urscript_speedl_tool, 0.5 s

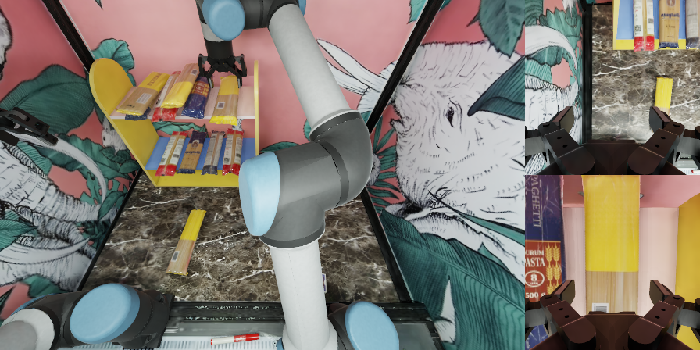R -120 331 662, 0 99 17, 100 0 1, 85. L -524 311 350, 0 97 26, 100 0 -1, 85. Camera 798, 1 77 63, 100 -1 0

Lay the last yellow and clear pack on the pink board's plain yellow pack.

speedl(in_tool([-0.009, -0.006, -0.003, 0.00, 0.00, 0.00]), a=5) # right
rq_move(0) # right
speedl(in_tool([0.000, 0.000, 0.000, 0.00, 0.00, 0.00]), a=5) # left
rq_move(1) # left
